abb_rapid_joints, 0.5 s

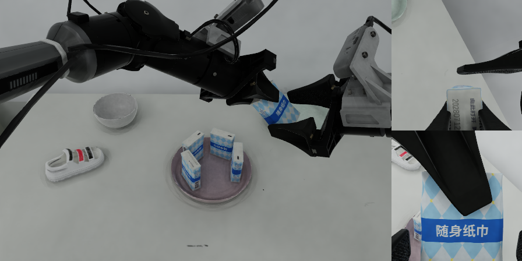R joints 2 80 -51 78 46 -109, 343 -118 240, 53 73 -44, 84 -52 14, 77. L joints -33 109 -94 -58 50 20, 361 -85 259, 13 -84 -53, -44 -53 72, 16. Camera 15 26 527, 71 0 -70, 0 -100 0
T_ROB_R: MoveAbsJ [1.6,79.6,-50.8,77.5,46.1,-109.0], vmax, fine, tool0;
T_ROB_R: g_MoveTo 77.2;
T_ROB_L: MoveAbsJ [-32.6,108.6,-93.7,-57.6,49.9,19.9], vmax, fine, tool0;
T_ROB_L: g_MoveTo 15.7;

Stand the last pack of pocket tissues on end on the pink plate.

T_ROB_R: MoveAbsJ [-4.6,76.3,-51.1,71.8,52.0,-106.5], vmax, fine, tool0;
T_ROB_R: g_MoveTo 77.7;
T_ROB_L: MoveAbsJ [-32.6,108.4,-93.7,-57.6,49.9,20.1], vmax, fine, tool0;
T_ROB_L: g_MoveTo 0.0;
